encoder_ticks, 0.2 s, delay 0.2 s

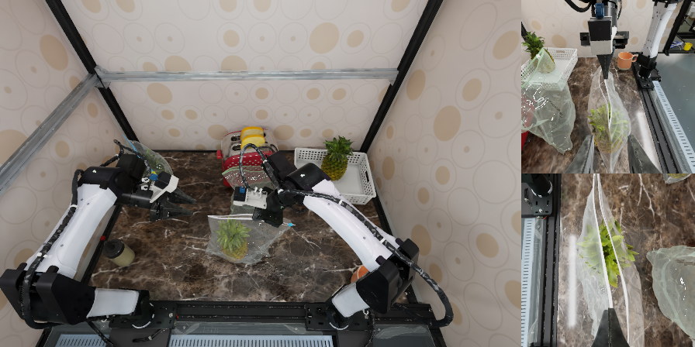R joints 38 86 89 -71 -24 -44, 221 -52 258, 0 53 -85, 100 -4 -3, 0. L joints -4 79 80 -83 68 82, 218 132 323, -2 -93 -37, -100 3 -1, 32. Camera -121 -71 878, 64 1 -77, 1 -100 -1
2484,3031,3060,1245,1774,1542,0,2001,2943,2954,1100,2818,2978,32

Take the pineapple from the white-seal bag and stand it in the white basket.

2485,3010,2988,1305,1777,1547,0,2001,2942,2954,1100,2818,2978,34
